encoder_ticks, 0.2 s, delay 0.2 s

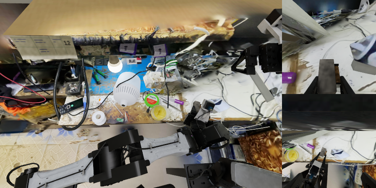R joints -13 77 98 -83 -6 -12, 278 -353 303, 47 1 -88, 1 -100 0, 95. L joints -78 160 126 1 -50 -25, 265 -309 30, 86 -38 -34, -40 -92 0, 35. Camera 40 -9 560, 51 -6 -86, -4 -100 4
1904,2924,3159,1101,1976,1909,95,1162,3863,3483,2064,1480,1759,35

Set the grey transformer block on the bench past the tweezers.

1904,2924,3159,1101,1976,1909,95,1162,3884,3490,2072,1453,1751,0
